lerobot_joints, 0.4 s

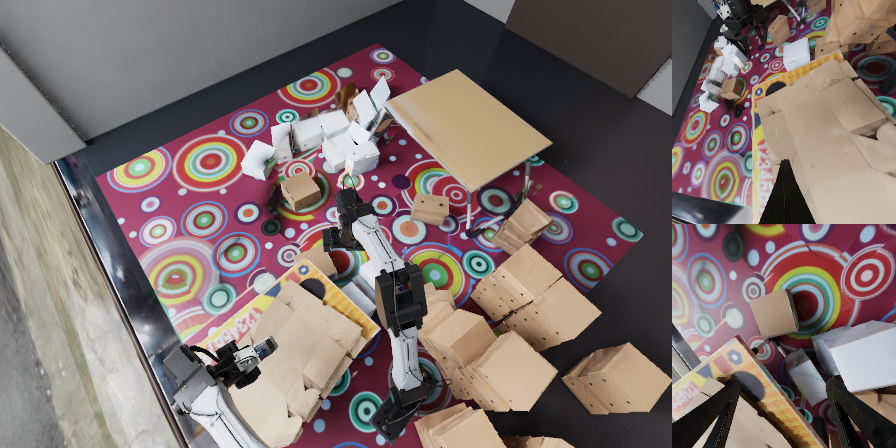R joints -28 122 104 -62 -11 12, 417 -331 286, 25 8 -96, -60 -77 -22, 90. L joints 3 100 81 -64 49 110, 347 37 369, 12 -75 -65, -91 17 -37, 0. Camera 85 36 1260, 35 -37 -86, -72 -69 0
{"right_j1.pos": -28.2, "right_j2.pos": 122.0, "right_j3.pos": 104.4, "right_j4.pos": -61.7, "right_j5.pos": -10.5, "right_j6.pos": 12.0, "right_grip.pos": 97, "left_j1.pos": 3.0, "left_j2.pos": 100.1, "left_j3.pos": 81.4, "left_j4.pos": -64.2, "left_j5.pos": 49.3, "left_j6.pos": 109.8, "left_grip.pos": 0}

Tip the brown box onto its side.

{"right_j1.pos": -30.9, "right_j2.pos": 141.9, "right_j3.pos": 131.2, "right_j4.pos": -74.6, "right_j5.pos": -22.0, "right_j6.pos": -1.3, "right_grip.pos": 98, "left_j1.pos": 3.0, "left_j2.pos": 100.1, "left_j3.pos": 81.4, "left_j4.pos": -64.2, "left_j5.pos": 49.3, "left_j6.pos": 109.8, "left_grip.pos": 0}
